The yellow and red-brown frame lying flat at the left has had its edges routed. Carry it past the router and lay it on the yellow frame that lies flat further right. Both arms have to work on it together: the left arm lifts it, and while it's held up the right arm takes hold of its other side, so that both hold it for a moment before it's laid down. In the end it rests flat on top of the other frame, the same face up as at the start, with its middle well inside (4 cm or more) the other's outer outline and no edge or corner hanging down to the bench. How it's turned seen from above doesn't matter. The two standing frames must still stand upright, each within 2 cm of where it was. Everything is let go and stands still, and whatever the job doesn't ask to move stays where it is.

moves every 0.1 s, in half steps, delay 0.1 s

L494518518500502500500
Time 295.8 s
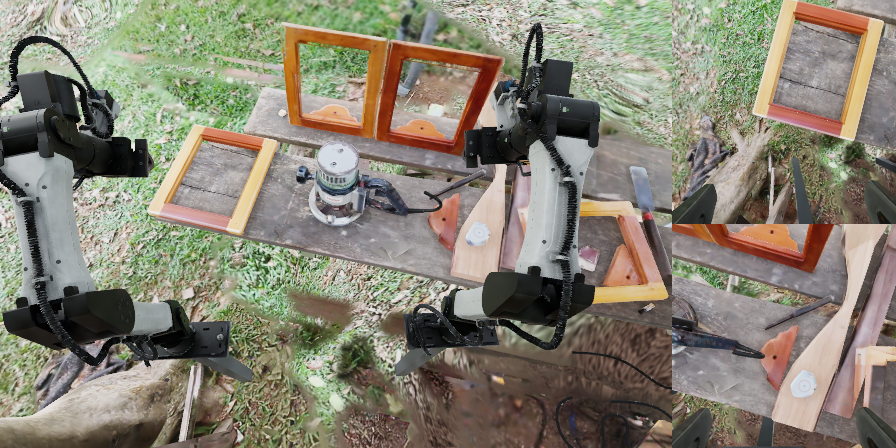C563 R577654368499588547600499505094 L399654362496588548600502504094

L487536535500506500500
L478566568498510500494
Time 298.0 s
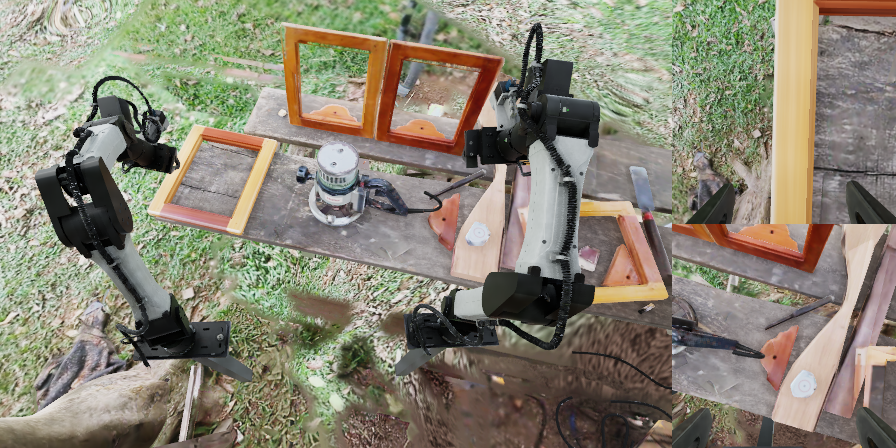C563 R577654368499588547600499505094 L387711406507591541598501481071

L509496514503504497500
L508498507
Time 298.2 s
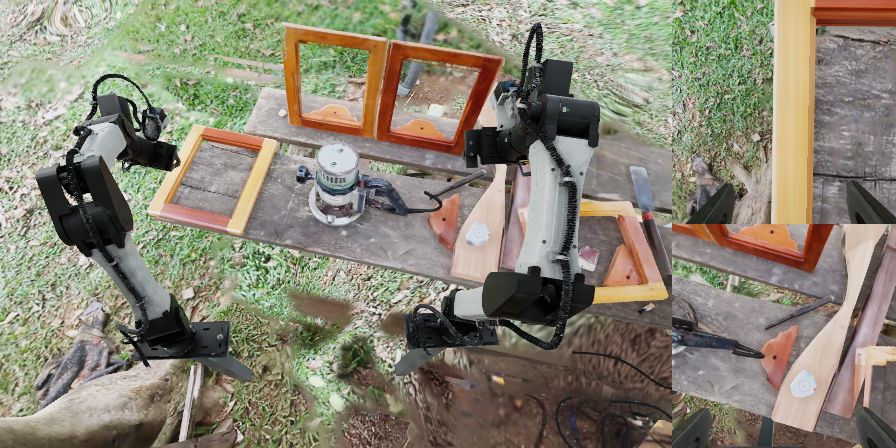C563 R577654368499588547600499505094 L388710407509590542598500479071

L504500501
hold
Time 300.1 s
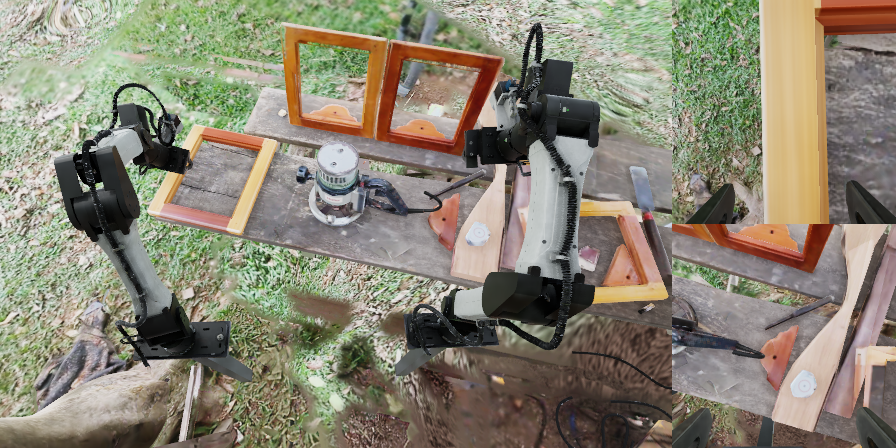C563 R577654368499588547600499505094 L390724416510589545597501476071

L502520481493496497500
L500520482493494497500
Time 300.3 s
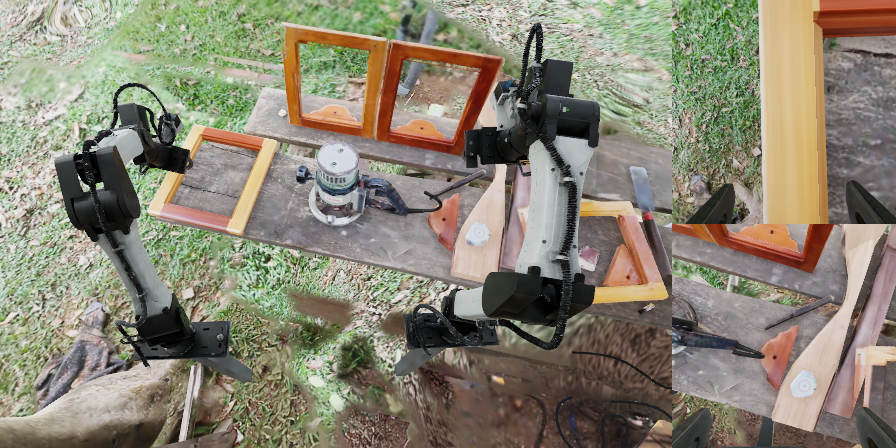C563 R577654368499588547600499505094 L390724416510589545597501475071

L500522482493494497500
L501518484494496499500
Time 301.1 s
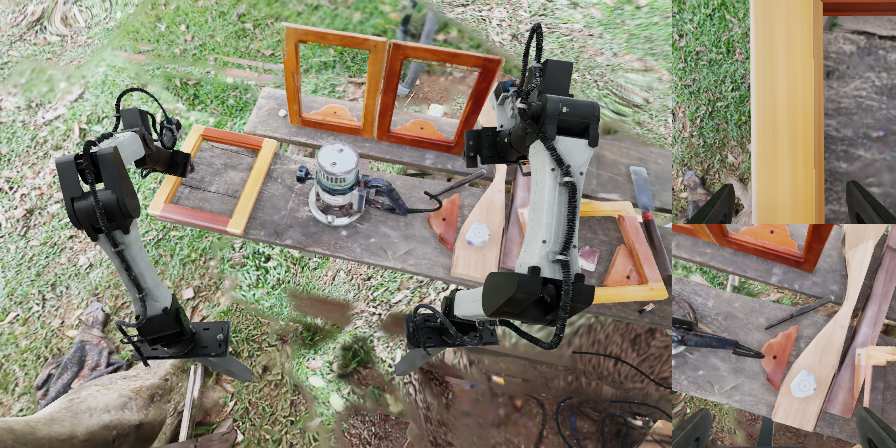C563 R577654368499588547600499505094 L391726414511590543597499477071

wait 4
L498500498500500502460
L498500500500500502460
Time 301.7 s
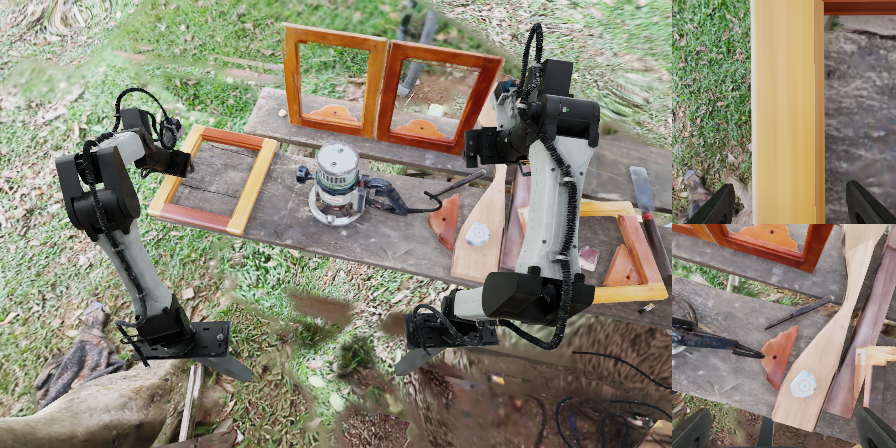C563 R577654368499588547600499505094 L391727413511590543597499477052

L498498500500500502460
L500498500500500500460
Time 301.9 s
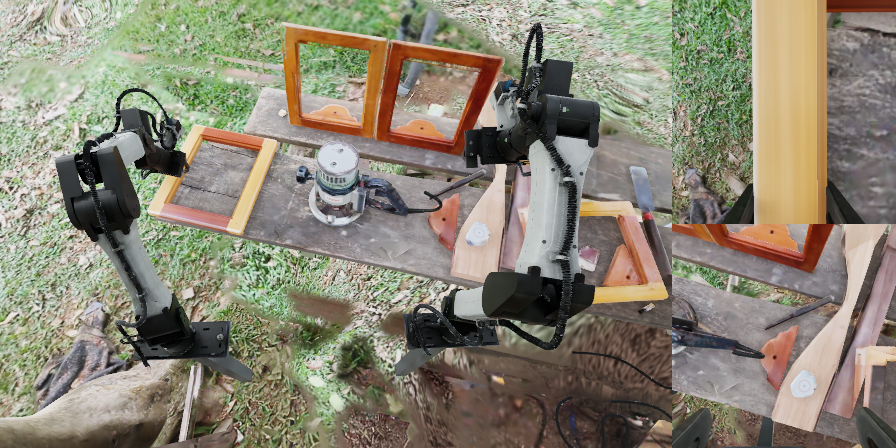C563 R577654368499588547600499505094 L390727413510590543597500477041

L500498500500500500460
L500498500500500500460
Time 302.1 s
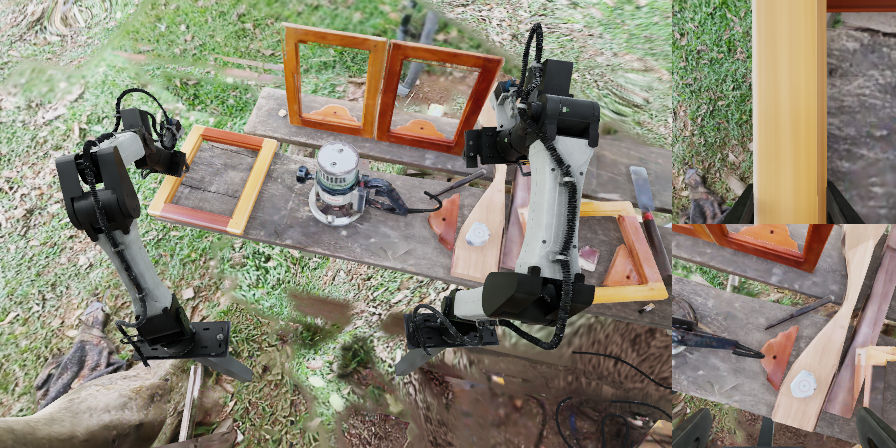C563 R577654368499588547600499505094 L390727413510590543597500477041

L498482498
L500466498
L499428494
L498388490
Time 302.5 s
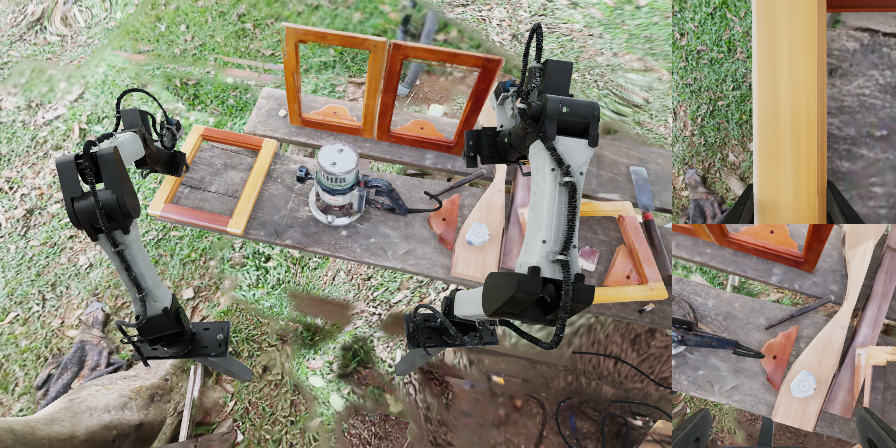C563 R577654368499588547600499505094 L390727413510590542597500478041

R490498500 L496336489
R478496503 L499292486506502499490
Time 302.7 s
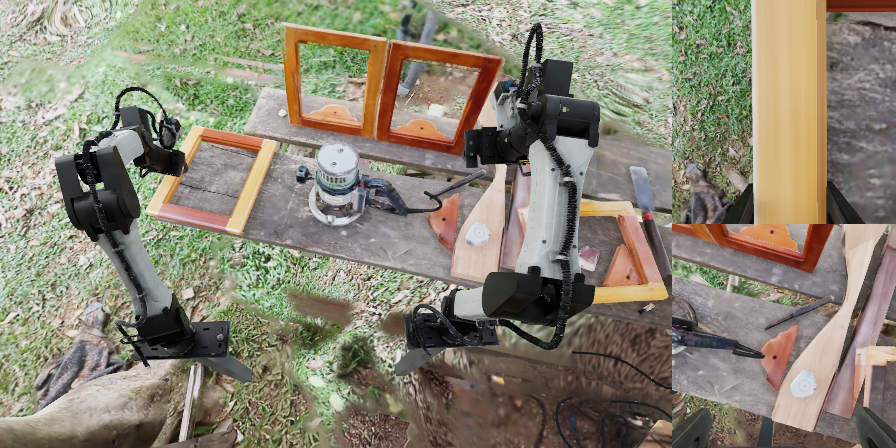C563 R577654368499588547600499505094 L390725412509592538598500478041

R458490505504502501495 L510256490513502495490
R446486505504506501495 L517238486519502494490
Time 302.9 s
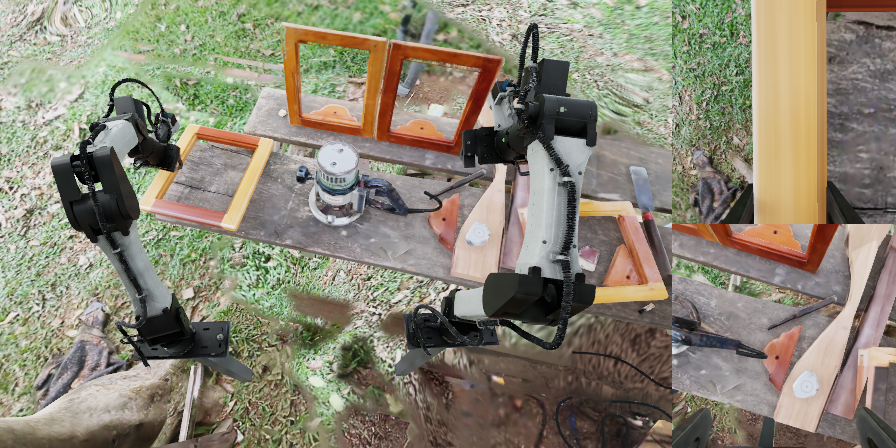C563 R575654369498588547600499506093 L388716411506593535598502479041

R436480507506510501495 L531244471516500490490
R433474510510512500500 L543260452512496489490
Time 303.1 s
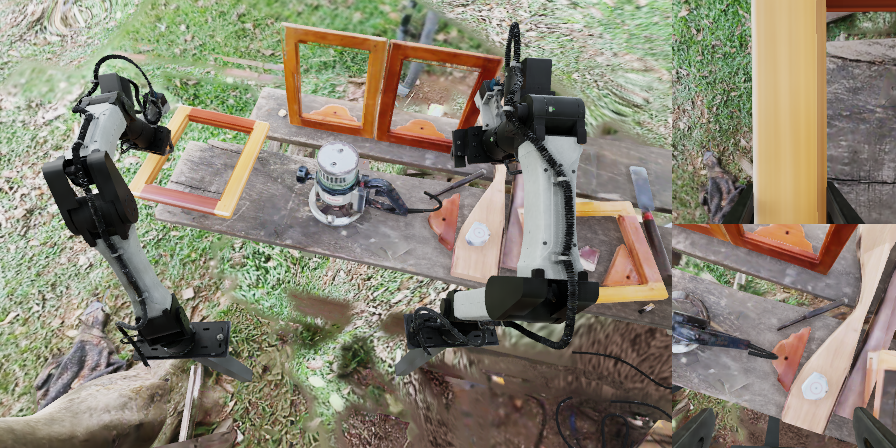C563 R569655369497589546600499508089 L388700413505592539598504479041

R431470513512516499500 L566282437506494489490
R434468516513518501500 L587294426503492487490
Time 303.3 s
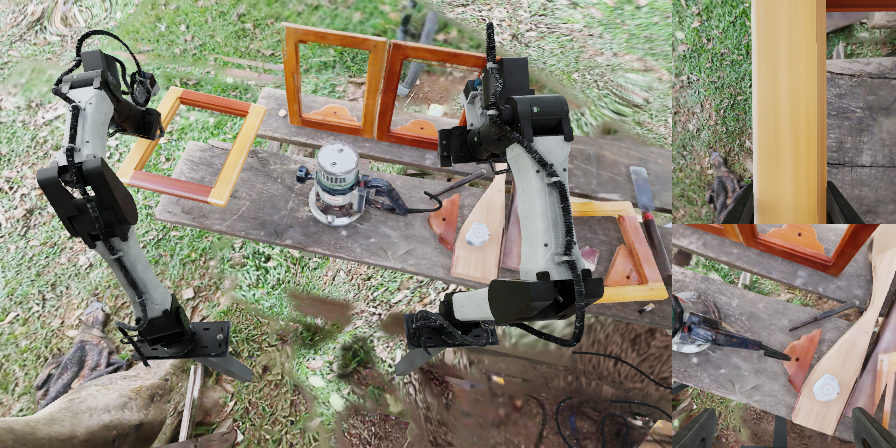C563 R562654369496588547600499509087 L388685412503591541598505480041

R434468518513520501495 L624318420505492487490
R434470518513520501495 L650342417505492485490
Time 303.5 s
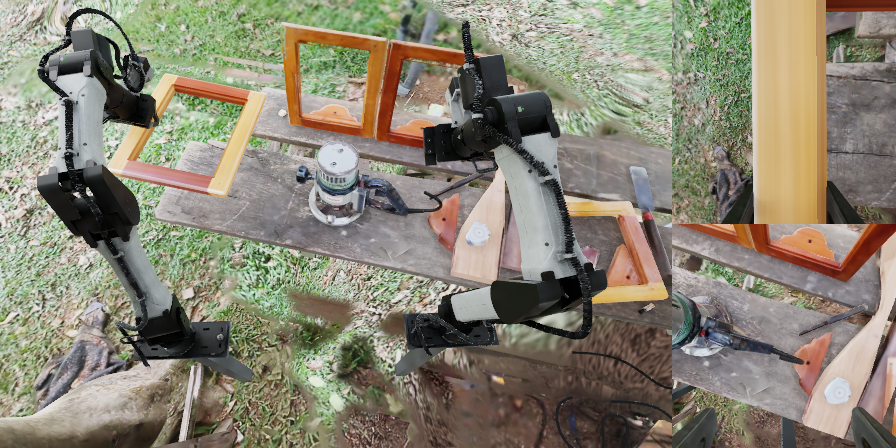C563 R555652370496587548600499509086 L392672409501591542598507482041

R434472516515520501494 L667394411501488484490
R436474516512520499500 L669414411503486485490
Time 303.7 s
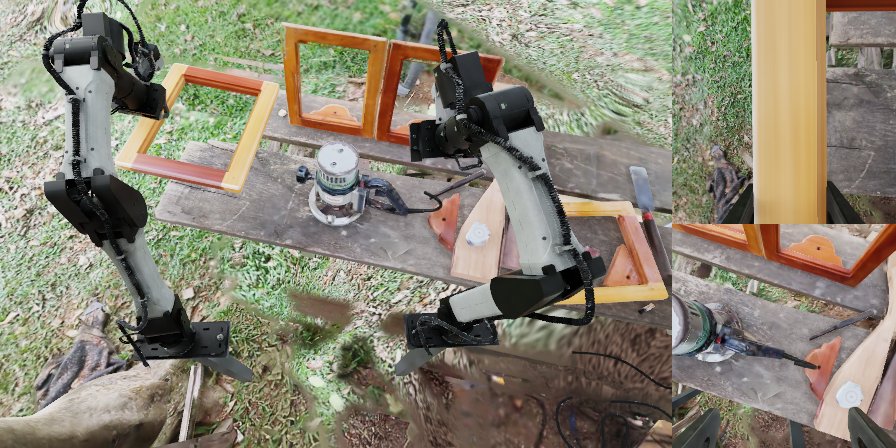C563 R548651371497586550600500508082 L404665406502591540598506481041

R436474516512520499500 L664428414509482486490
R436474516512520499500 L657438420514478487490
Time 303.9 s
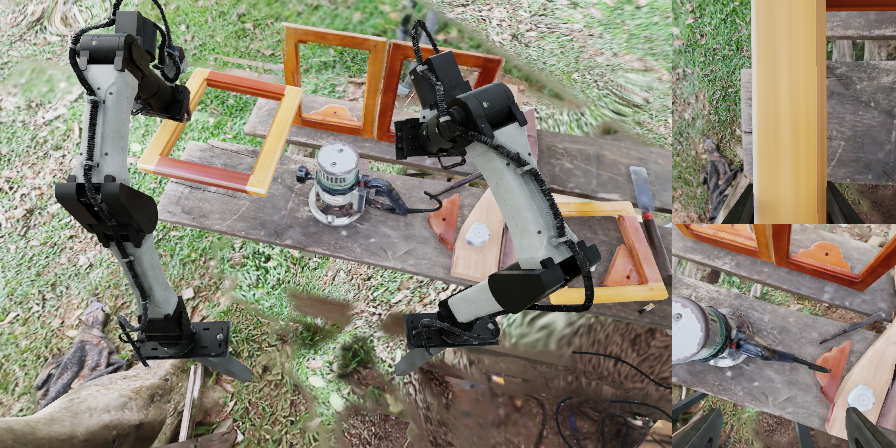C563 R539650373497585553600500506080 L422663399502593537598506481041

R439480511510520500495 L648448428516476486490
R440482509510520498495 L644456439517474486490
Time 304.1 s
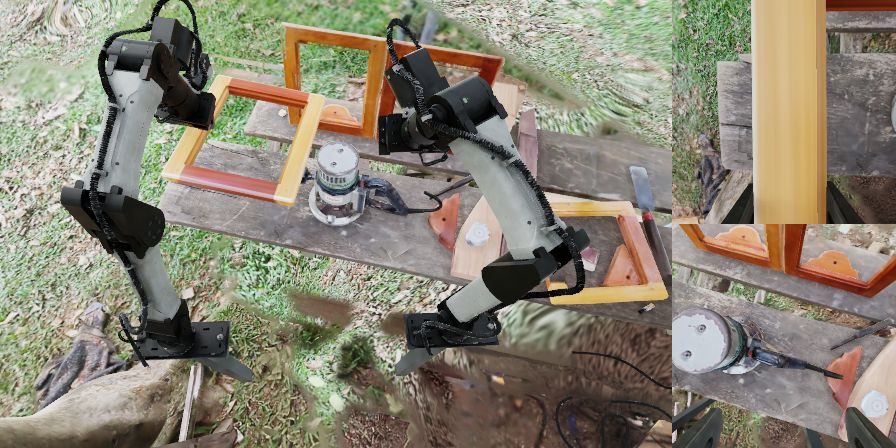C563 R531649374497584555600501505077 L435663393500593536598507482041

R448484507510518498495 L630460450519474484490
R454486506508518498500 L616460457521474483490
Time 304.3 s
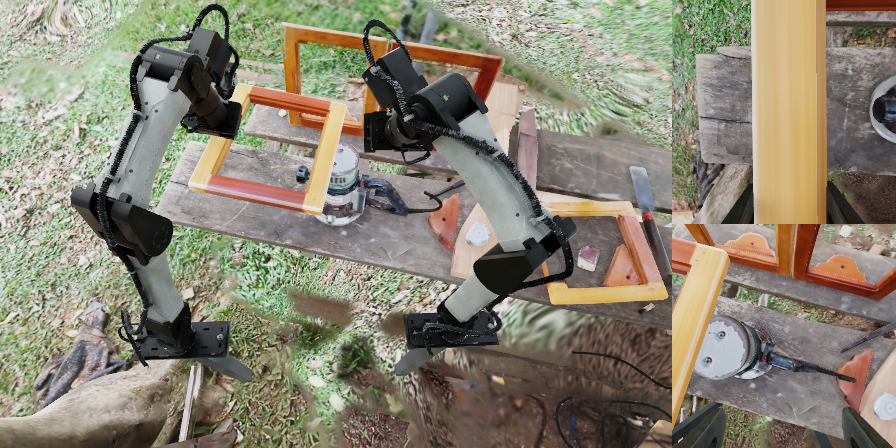C563 R525648375498582557600501503074 L447664388498594535598508484041

R472488504507516496500 L591456468521474481490
R482486504507514496500 L573458478521476481490
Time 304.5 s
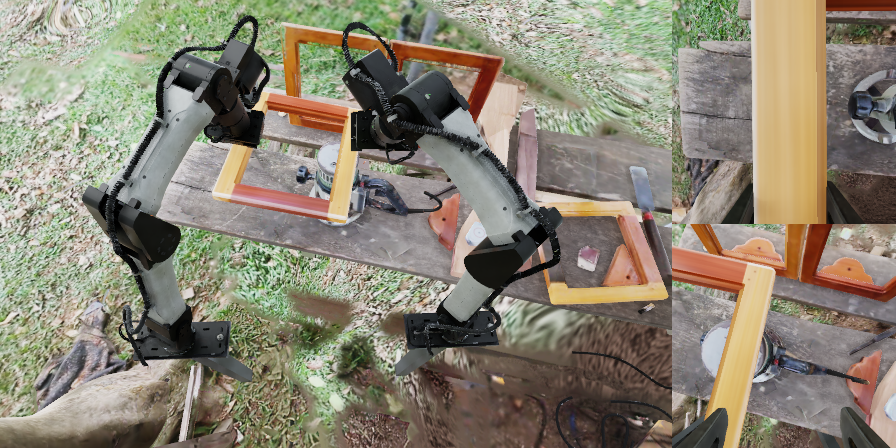C563 R520648375498582558600502501073 L456665384497593537599508486041

R500490500505512495500 L553460489519478482490
R508490498503510495500 L540462498517482484490
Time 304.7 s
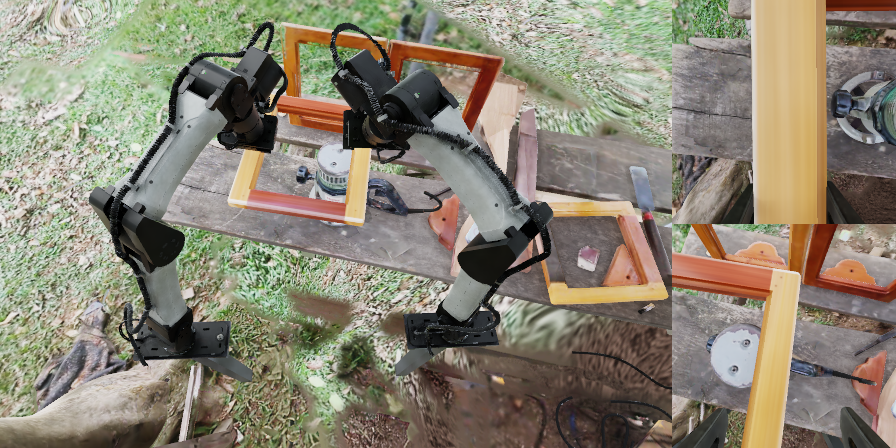C563 R518647375499581558600502499073 L461664382497592538599507490041

R514492497503508493500 L526464505516486486490
R514492497503506493500 L516462509514488487490
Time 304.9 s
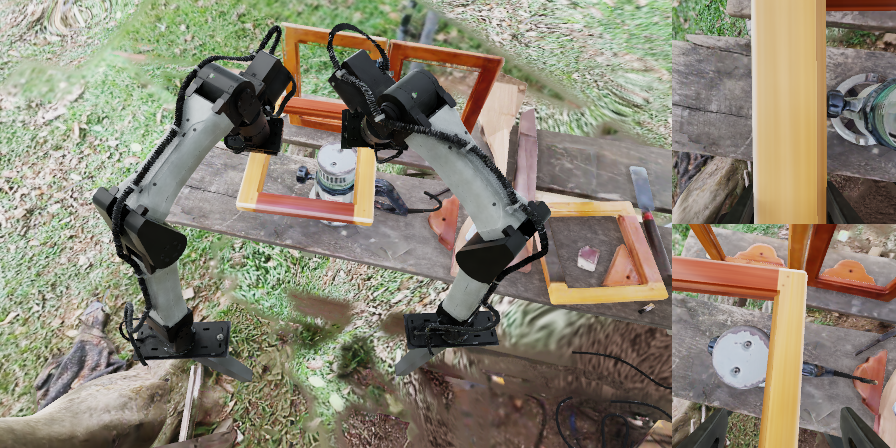C563 R518647375499581559600502498073 L462665382497592538599507492041

R512494498503504493500 L512456510515492485490
R510494498501504494500 L512450508517494484490
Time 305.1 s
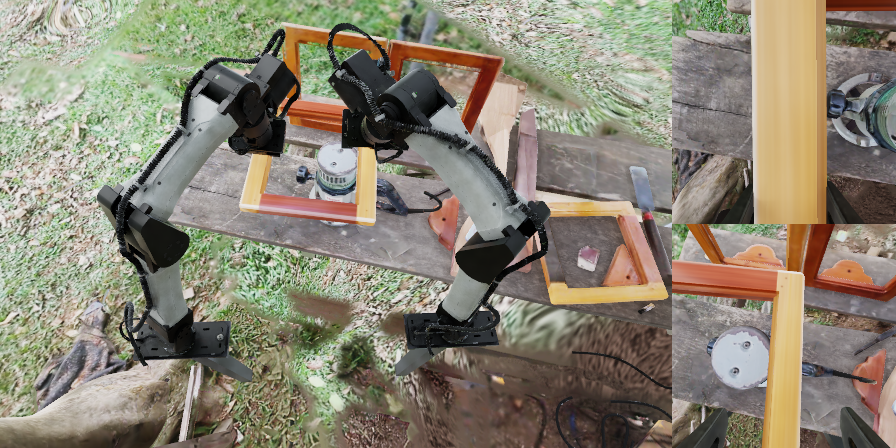C563 R519647375501581559600501497073 L463666382495593537599508493041

R508494498 L512448508517494484490
R506496499 L512448508517494484490
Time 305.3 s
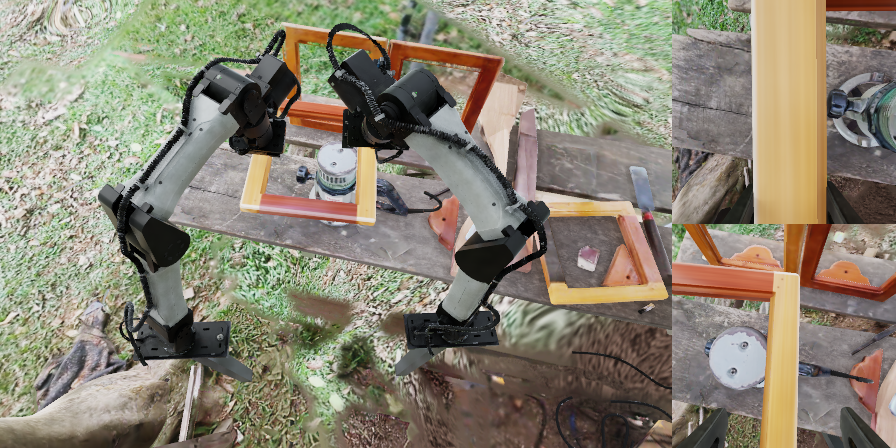C563 R519646375502581559600501496073 L463666382495593537600508494041

R506502499 L512450508517496484490
L509464504512498487490
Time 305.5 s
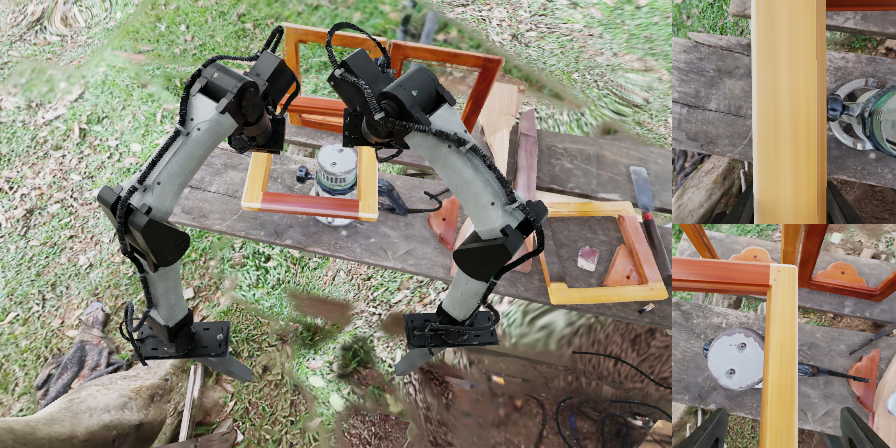C563 R520646375503581559600499496073 L463663382497591540600505496041

L506476501509500492490
L506476501509500492490
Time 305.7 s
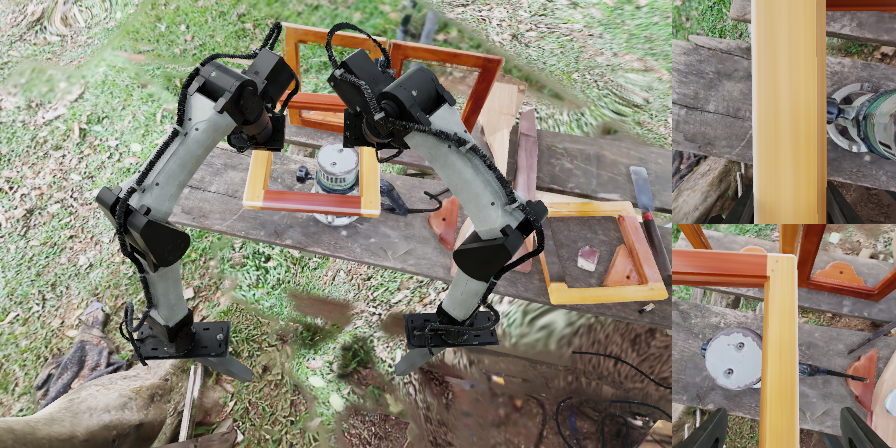C563 R520646375503581559600499496073 L463663383497591540600505496041

L506476501509500492490
L505478503509502492490
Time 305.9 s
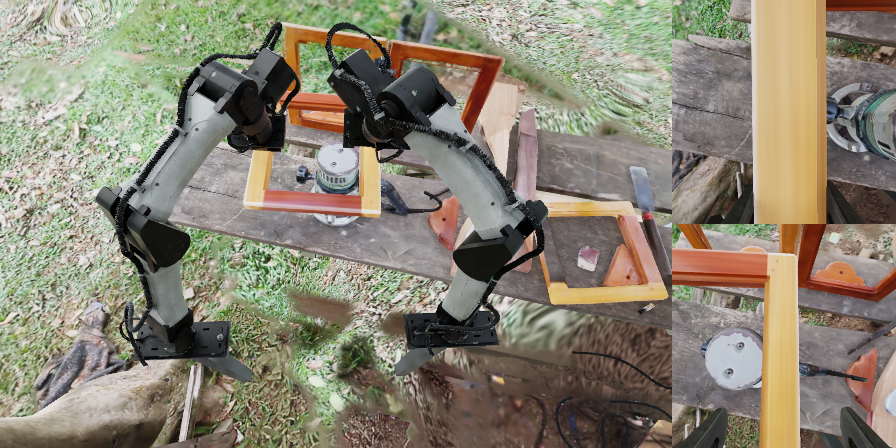C563 R520646375503581559600499496073 L464663382497591541600504497041

L503480503507500494490
L503488505505500495490
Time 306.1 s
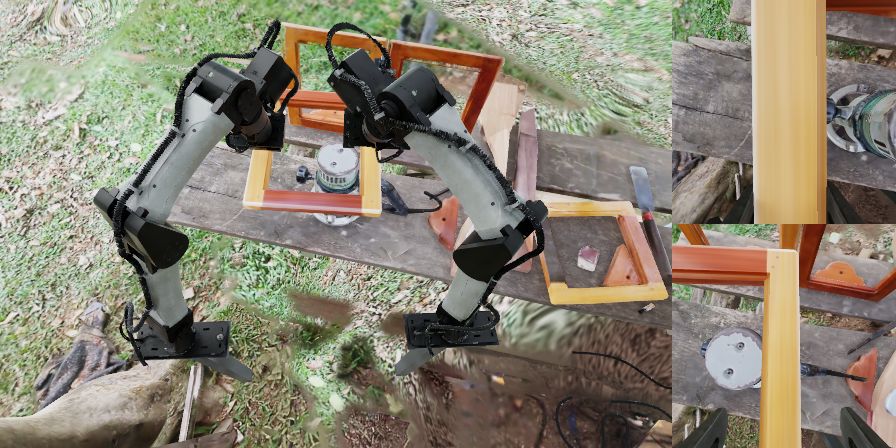C563 R520646375503581559600499496073 L464661382498591542600503497041

L503498505
L503506505
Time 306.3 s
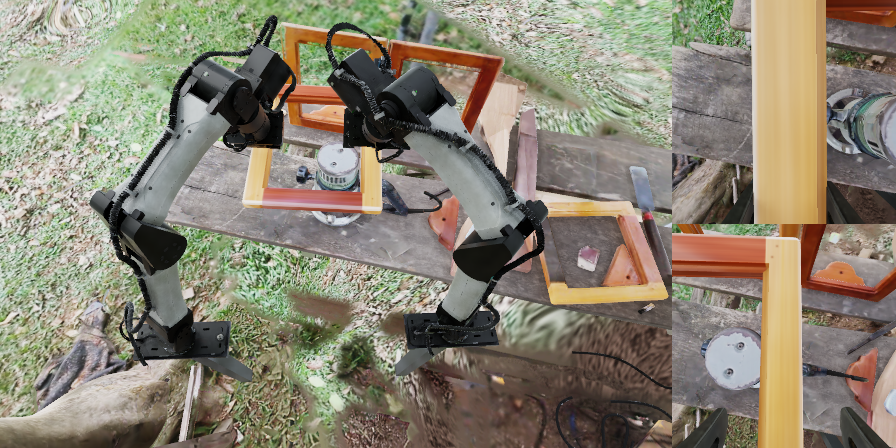C563 R520646375503581559600499496073 L464659382500590544600502497041

L501508504
L500508502
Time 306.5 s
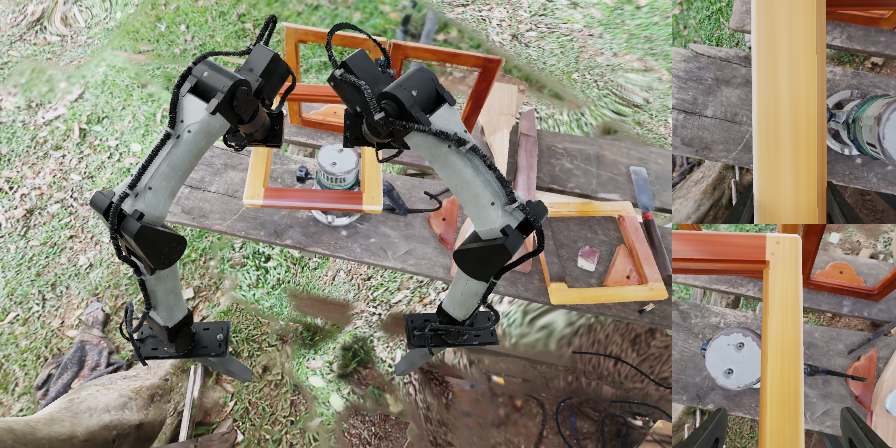C563 R520646375503581559600499496073 L464659383500589545600501497041

L500508502
L500508502
L500508502
L500508502
L500508500
L500508500
L500508500
L500508500
R498524509496500501500 L500508500
R497550517492500502500 L500508500
R497562523488500502500 L500508500
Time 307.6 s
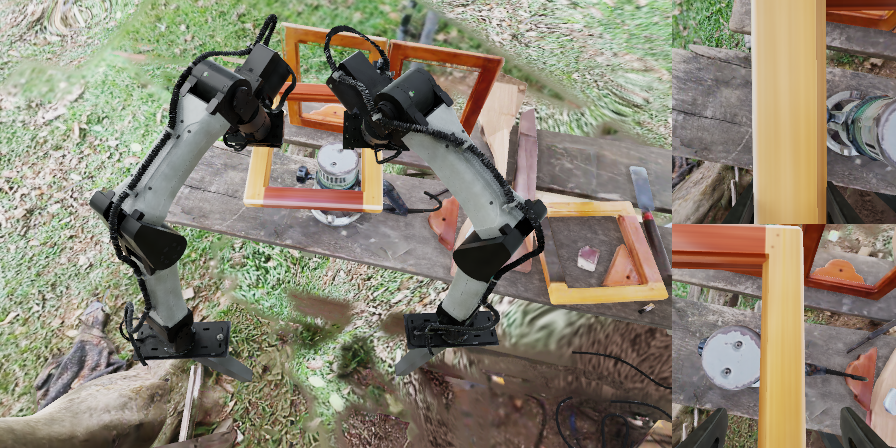C563 R520652376506583556600496495073 L464659383500589545600501497041

R496554528491498508500 L502506500
R491528524500496510500 L502504500
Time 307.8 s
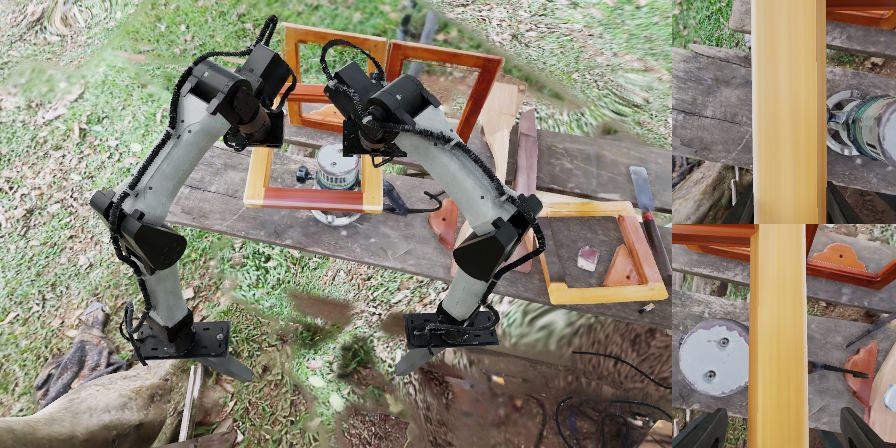C563 R521657377508585552600494494073 L464659383500590545600502497041

R487518517502496510500
R488496509506496511500
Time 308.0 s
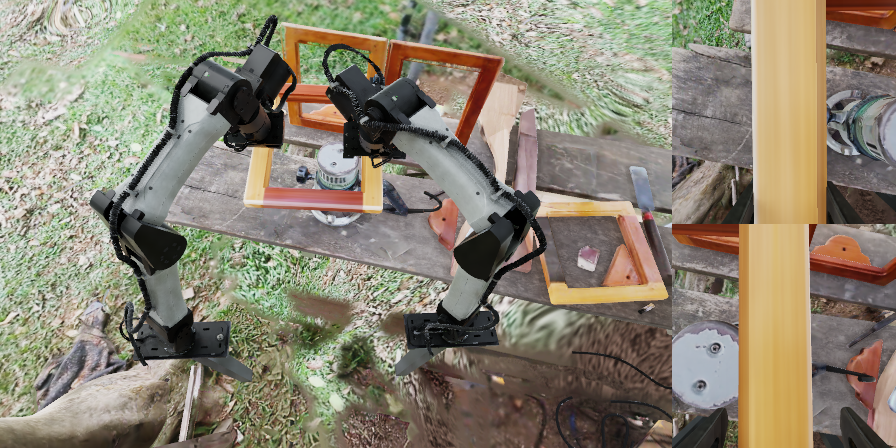C563 R521661379508586550600494494073 L464660383500590545600502497041

R491484506506496511500
R497480503506496509500
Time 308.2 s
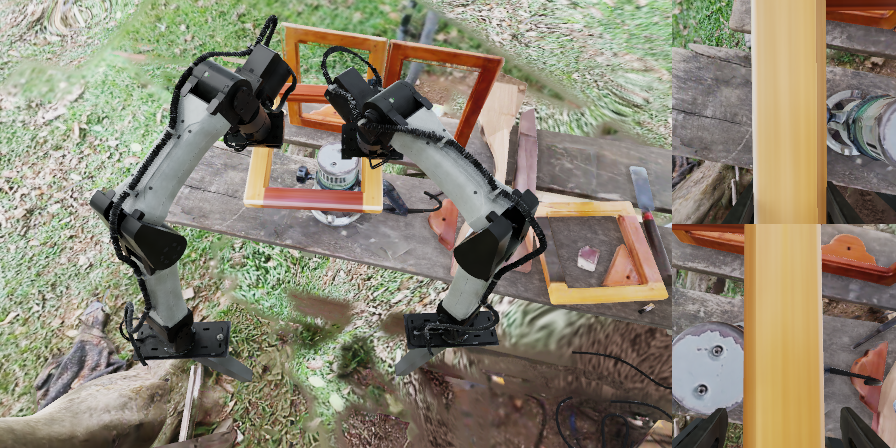C563 R520663380507586551600495494073 L464660383500590545600502497041

R498480500506496509500
R500480498504498507500
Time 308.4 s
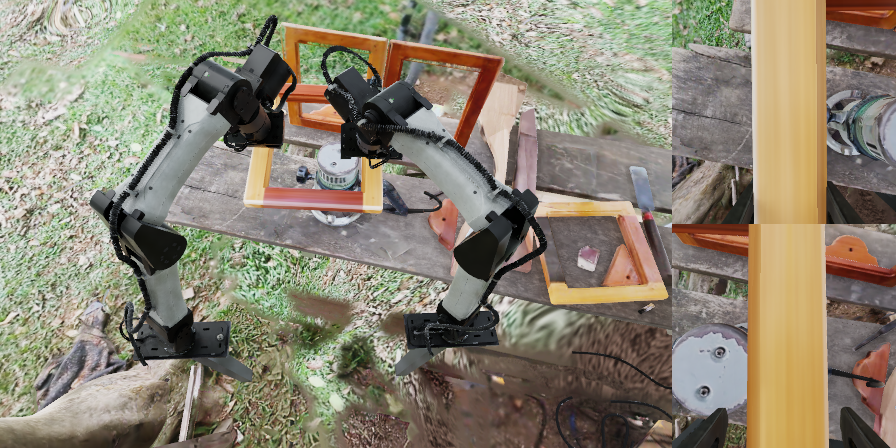C563 R519663380507586551600495495073 L464660383500590545600502497041

R500480498504498507500
R502480498504498507500
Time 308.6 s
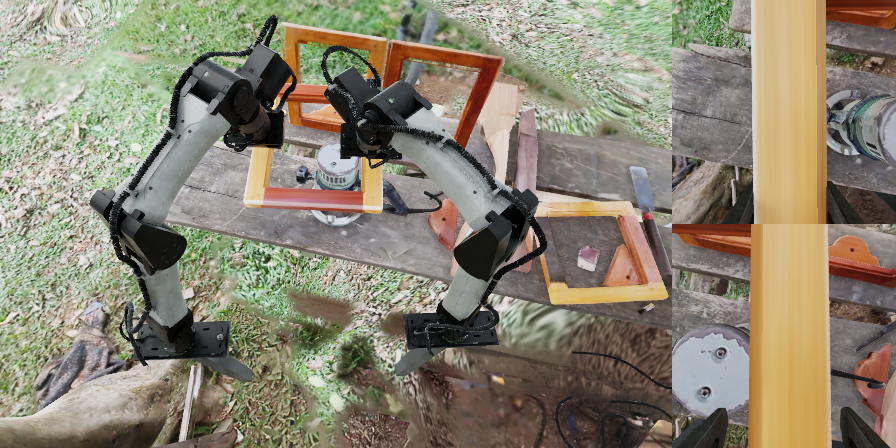C563 R519663380506586551600496495073 L464660383500590544600501497041

R502480498505498505500
R500484498505498505500
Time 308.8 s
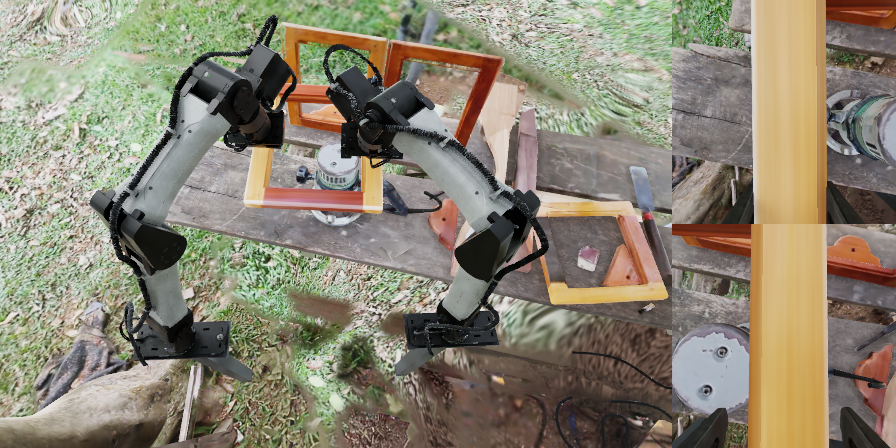C563 R520662380505586551600497495073 L464660383500590544600501497041

R498492500
hold
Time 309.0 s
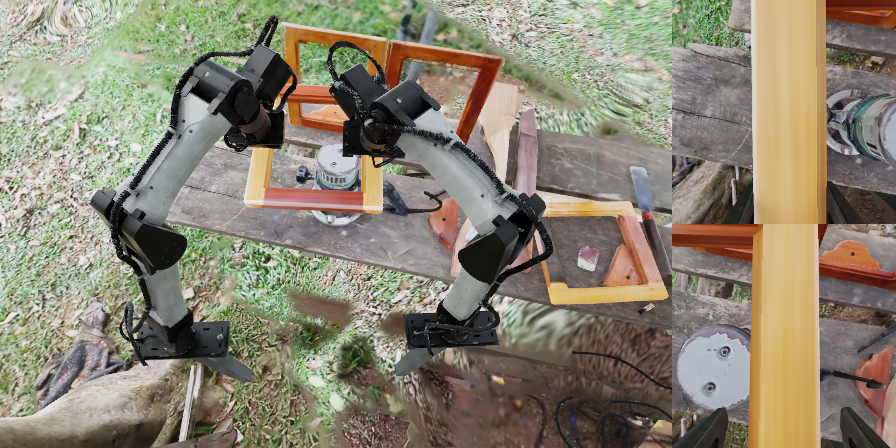C563 R520660379503585553600499496073 L464660383500590544600502497041

R497504503
R498504500
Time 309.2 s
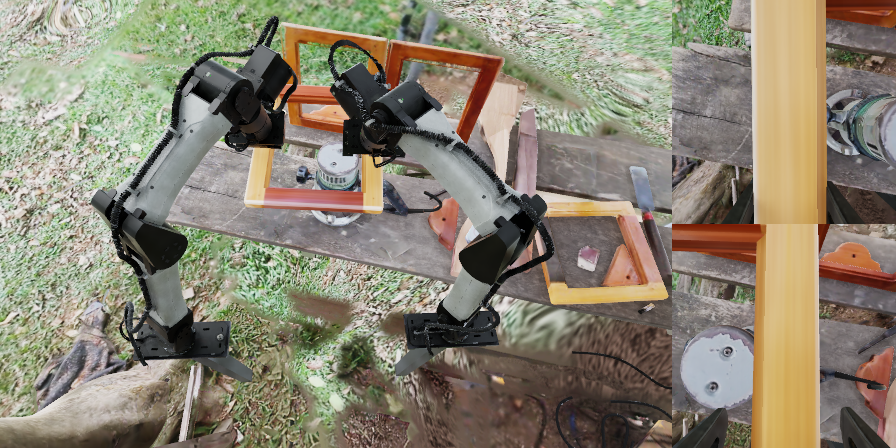C563 R520660380503584553600499496073 L464660383500590544600502497041

R498504500
R498504500
R498504500
R498504500
R498504500
R498504500
R500504502
R500506502498502498460
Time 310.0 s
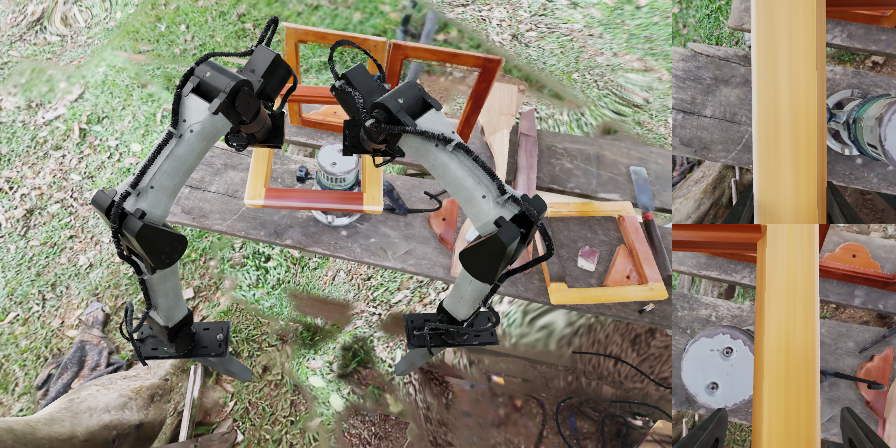C563 R520660380503584553600499496073 L464660383500590544600502497041

R500508502498502498460
R498508500498500498460
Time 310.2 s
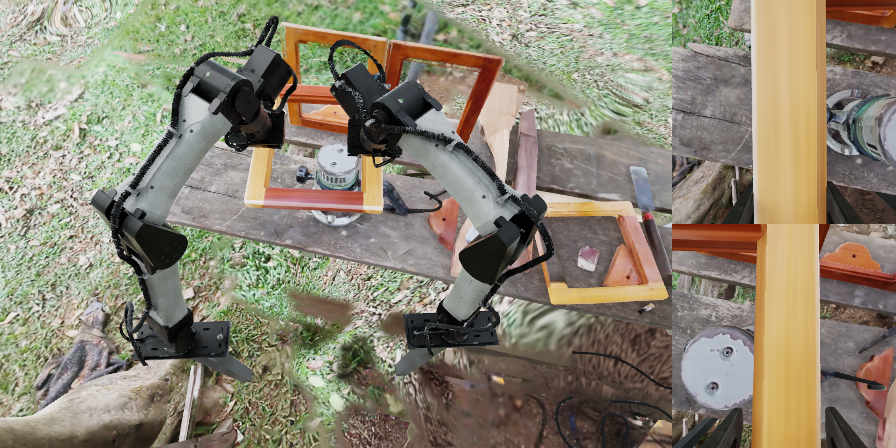C563 R520660380503584553600499496041 L464660383500590544600502497041

R498508500498500500460
R498508502498500500460
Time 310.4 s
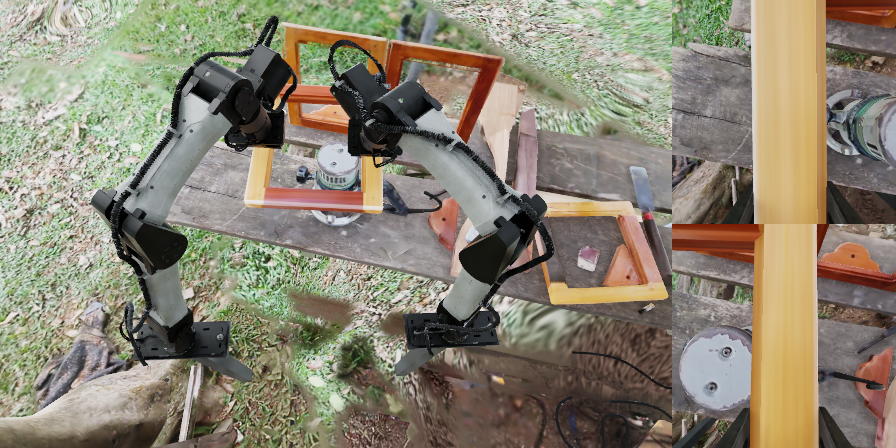C563 R520660380503584553600499496041 L464660383500590544600502497041

R498508500498500500460
R496508501
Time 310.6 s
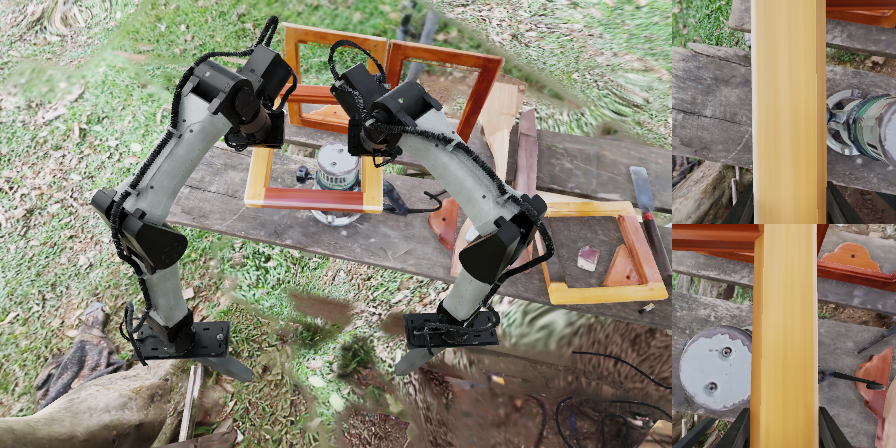C563 R520660380503584553600499496041 L464660383500590544600502497041

R496508501
R498508500
R498508500
R498506500
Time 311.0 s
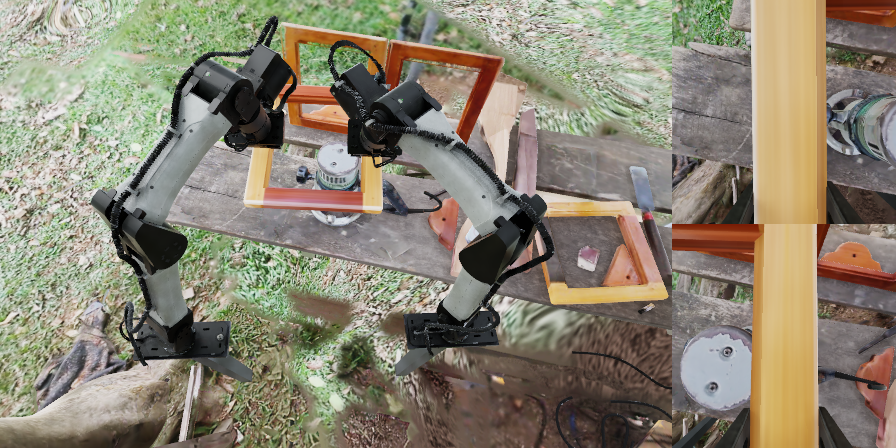C563 R520660380502585553600499496041 L464660383499590544600502497041

hold
hold
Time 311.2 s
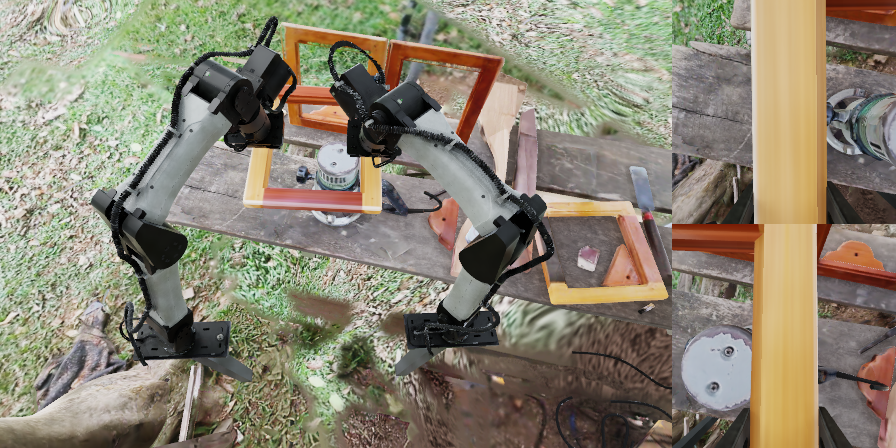C563 R519660380502585553600500496041 L464660383499590543600502497041

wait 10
L502498502502502500530
L502498502502502500530
L500500500500500500525
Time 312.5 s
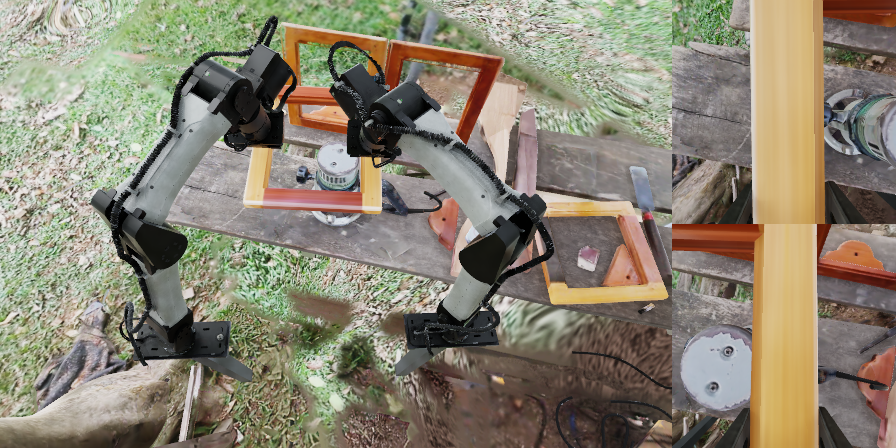C563 R520662379504586551600498497041 L465659384503589545600499496056

R497478505509502506490 L481520486492498512500
R492452512517504515490 L473530479487498517500
